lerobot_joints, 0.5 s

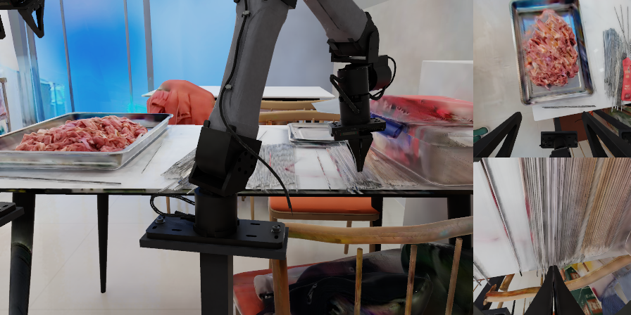R joints -37 108 76 -53 8 -43, 277 -463 39, -1 -14 -99, 9 -99 14, 1. L joints 12 77 100 -85 7 11, 278 268 305, 47 -2 -88, -2 -100 1, 92. Camera -524 -353 262, 95 17 -26, 18 -98 0
{"right_j1.pos": -37.3, "right_j2.pos": 108.5, "right_j3.pos": 76.3, "right_j4.pos": -53.0, "right_j5.pos": 7.6, "right_j6.pos": -42.8, "right_grip.pos": 2, "left_j1.pos": 11.6, "left_j2.pos": 77.1, "left_j3.pos": 99.9, "left_j4.pos": -84.6, "left_j5.pos": 7.4, "left_j6.pos": 11.2, "left_grip.pos": 100}

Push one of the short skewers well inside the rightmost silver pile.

{"right_j1.pos": -37.4, "right_j2.pos": 107.8, "right_j3.pos": 75.7, "right_j4.pos": -52.3, "right_j5.pos": 7.5, "right_j6.pos": -42.9, "right_grip.pos": 0, "left_j1.pos": 11.6, "left_j2.pos": 77.1, "left_j3.pos": 99.9, "left_j4.pos": -84.6, "left_j5.pos": 7.4, "left_j6.pos": 11.2, "left_grip.pos": 100}
